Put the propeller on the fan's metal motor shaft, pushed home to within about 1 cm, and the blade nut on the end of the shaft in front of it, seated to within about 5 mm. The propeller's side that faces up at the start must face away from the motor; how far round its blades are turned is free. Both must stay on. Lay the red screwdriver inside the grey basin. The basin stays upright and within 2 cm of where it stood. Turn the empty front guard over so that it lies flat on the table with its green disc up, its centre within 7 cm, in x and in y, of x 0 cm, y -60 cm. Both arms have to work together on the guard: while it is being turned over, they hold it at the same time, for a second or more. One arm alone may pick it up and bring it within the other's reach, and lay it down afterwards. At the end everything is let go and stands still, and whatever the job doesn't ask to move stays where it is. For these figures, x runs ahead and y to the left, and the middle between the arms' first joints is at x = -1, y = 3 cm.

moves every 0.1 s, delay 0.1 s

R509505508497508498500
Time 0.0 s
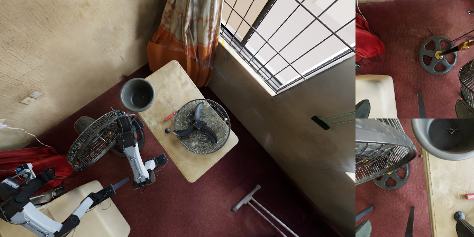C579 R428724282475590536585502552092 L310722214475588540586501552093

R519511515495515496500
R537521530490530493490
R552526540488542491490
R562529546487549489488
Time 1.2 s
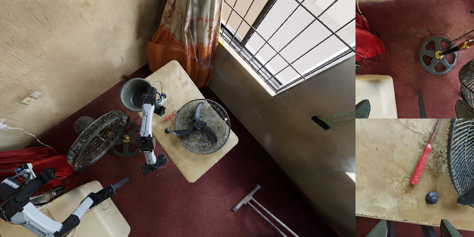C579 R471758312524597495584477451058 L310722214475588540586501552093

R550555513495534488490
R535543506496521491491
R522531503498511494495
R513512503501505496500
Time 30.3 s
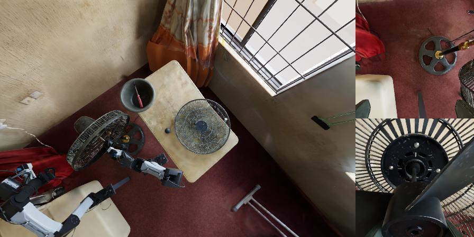C579 R388745254421503561561499579060 L310722214475588540586501552092

R497499501
R496500502
R496499502
R497499503
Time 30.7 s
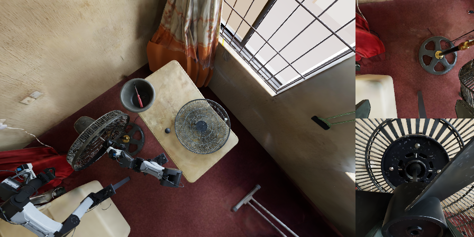C579 R387745254421503561561499579060 L310722214475588540586501552092

R497499503
R497499503
R497499503
R497499504
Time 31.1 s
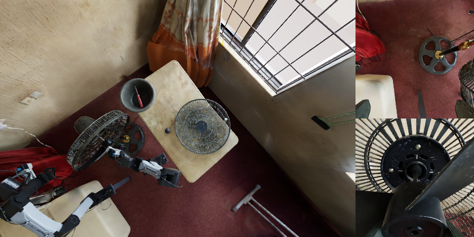C579 R386745255421503561561499579060 L310722214475588540586501552092

R497498503
R498499502
hold
hold
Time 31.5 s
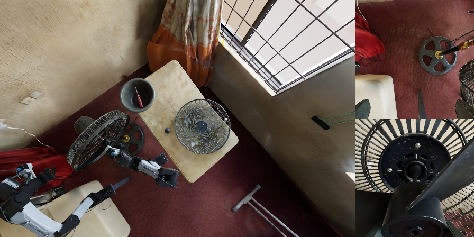C579 R384745256421504562562499579060 L310722214475588540586501552092

hold
R498500502
R495500504
R491499507
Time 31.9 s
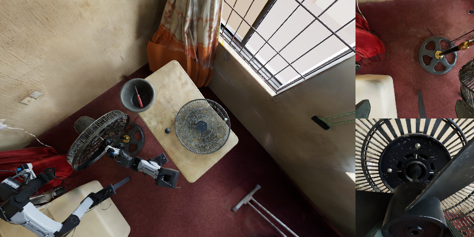C579 R384745256421504561561499579060 L310722214475588540586501552092

R488498509
R487499510
R486499510
R487499509
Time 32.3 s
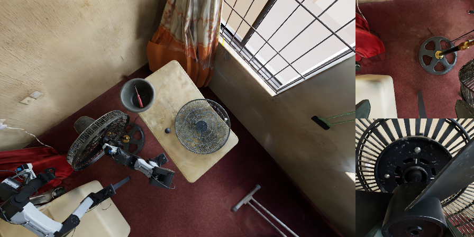C579 R380744259421504562562499579060 L310722214475588540586501552092

R488499509
R491500506
R494500504
R497501502
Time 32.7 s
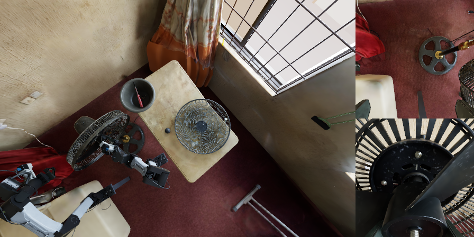C579 R376744262421504562562499579060 L310722214475588540586501552092

R498501501
hold
hold
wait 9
R499501501500499499531
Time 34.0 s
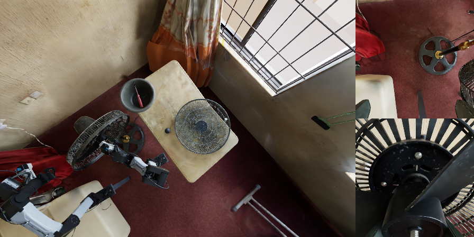C579 R376744262421504561562499579060 L310722214475588540586501552092

R499501500500499499531
R500502499500499499519
R502506499
R506509496
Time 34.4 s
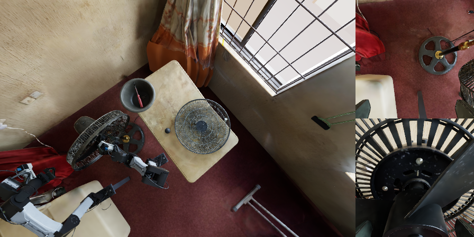C579 R375742262420503561561500580090 L310722214475588540586501552092

R510512493
R525521487499503498500
R539531482497505498500
R556539495490518498494
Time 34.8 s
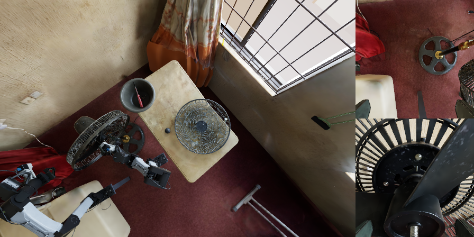C579 R379744260420503560560499580090 L310722214475588540586501552092

R568542511484531500494
R576539529480543503493
R580534538479551505500
R582529540480555507495
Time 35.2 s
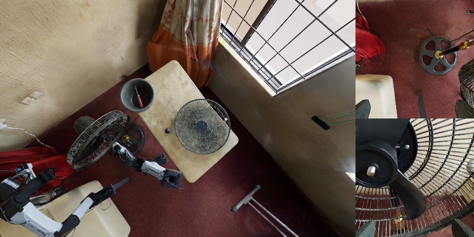C579 R395754260434514574575504566083 L310722214475588540586501552092

R584520539482558509500
R583506534487560513495
R580503528490559513500
R578505521493559512495
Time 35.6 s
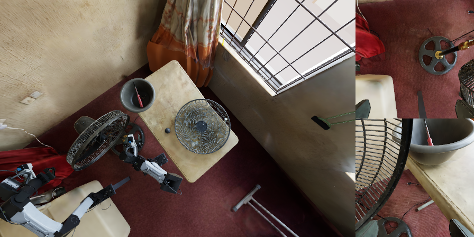C579 R420766271482538591598508516078 L310722214475588540586501552092

R576505516495558510500
R573506511497557509495
R571507507498556507500
R569513504498554505495
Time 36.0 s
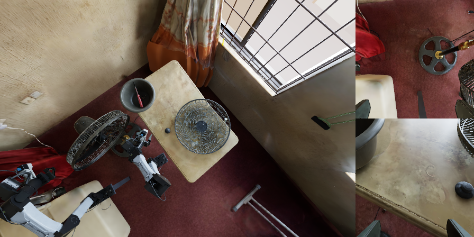C579 R445772277536553577589505455072 L310722214475588540586501552092

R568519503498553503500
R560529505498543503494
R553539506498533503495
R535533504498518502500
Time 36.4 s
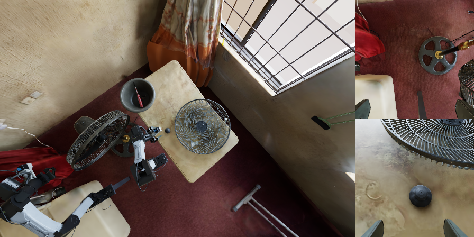C579 R470782279571561535545499411065 L310722214475588540586501552092

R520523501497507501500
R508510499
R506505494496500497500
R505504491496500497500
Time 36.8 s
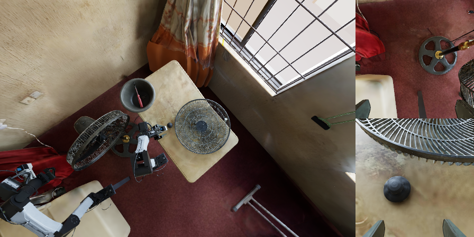C579 R476789282572564528535502406064 L310722214475588540586501552092

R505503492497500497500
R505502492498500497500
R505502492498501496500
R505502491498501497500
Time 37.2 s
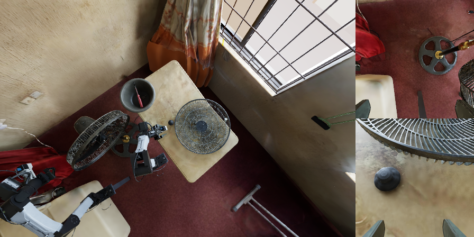C579 R476789282571564528536501407064 L310722214475588540586501552092

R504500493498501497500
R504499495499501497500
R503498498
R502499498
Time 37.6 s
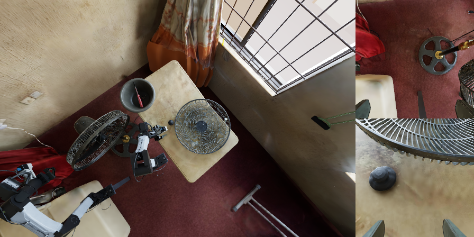C579 R477790281572563527536499407064 L310722214475588540586501552092

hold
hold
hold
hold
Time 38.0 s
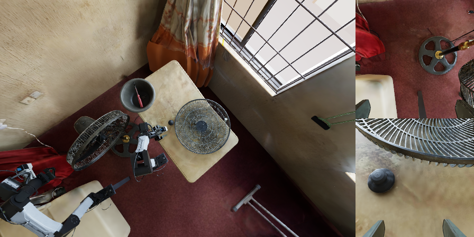C579 R477789280573562527535499406064 L310722214475588540586501552092

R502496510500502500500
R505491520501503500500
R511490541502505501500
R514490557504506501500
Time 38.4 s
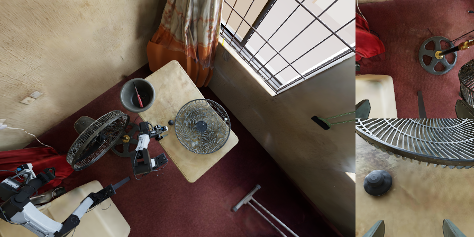C579 R479789282575563523532497405064 L310722214475588540586501552092

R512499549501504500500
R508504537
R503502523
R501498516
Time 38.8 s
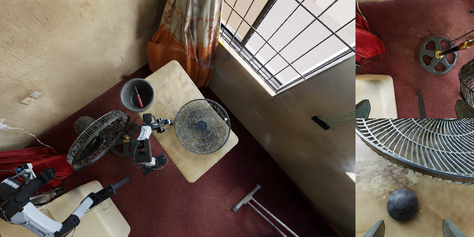C579 R483790294576562518526497403064 L310722214475588540586501552092

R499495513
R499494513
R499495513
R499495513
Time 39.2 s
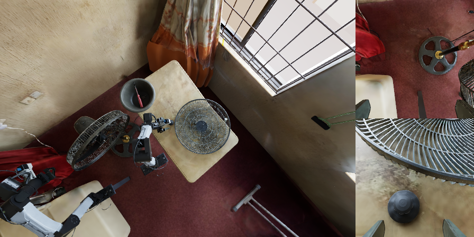C579 R483791295576562518526496404064 L310722214475588540586501552092

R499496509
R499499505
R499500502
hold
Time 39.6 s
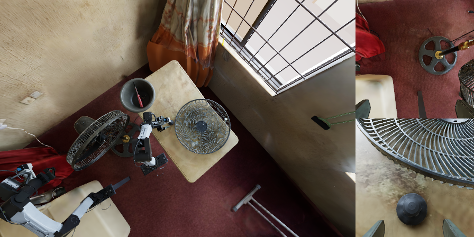C579 R483789297576562520527498404064 L310722214475588540586501552092

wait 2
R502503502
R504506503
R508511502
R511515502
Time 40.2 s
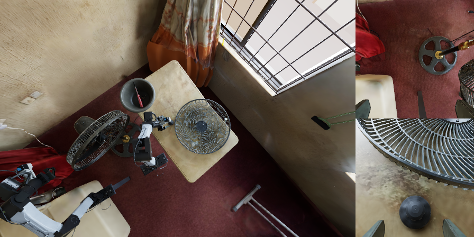C579 R484790299576562521527500404064 L310722214475588540586501552092

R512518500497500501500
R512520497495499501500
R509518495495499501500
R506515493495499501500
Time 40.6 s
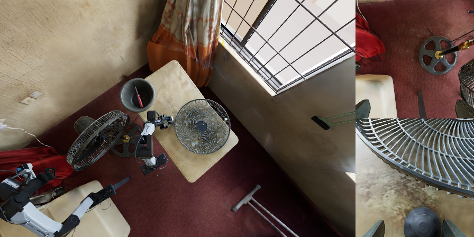C579 R489794302576561522526502403064 L310722214475588540586501552092

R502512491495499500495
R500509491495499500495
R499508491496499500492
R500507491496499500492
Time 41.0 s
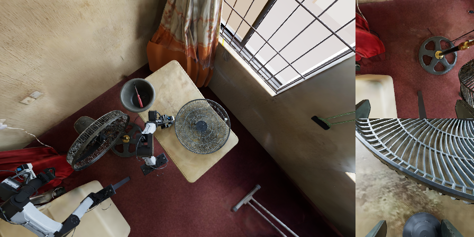C579 R490795302576562521526501403058 L310722214475588540586501552092

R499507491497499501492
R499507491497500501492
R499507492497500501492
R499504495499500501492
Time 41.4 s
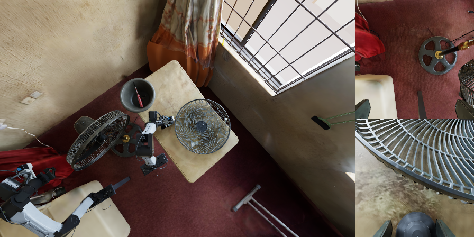C579 R490796301576562520527499404047 L310722214475588540586501552092

R499503496499500500492
R499503496499500500492
R499503496499500500495
R499503497499500501495
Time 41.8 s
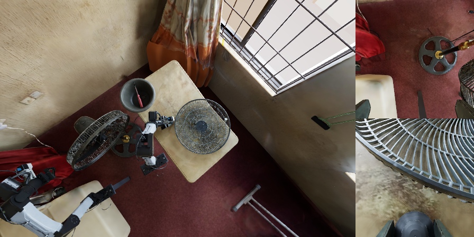C579 R490796301576562520527499404043 L310722214475588540586501552092

R499503497499500501506
R499502497
R499502498
R499502498
R499502499
R499502499
R499502499
R499502499
R499502499
R499502499
R499502500
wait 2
R498495499500497501500
R497489497500495501500
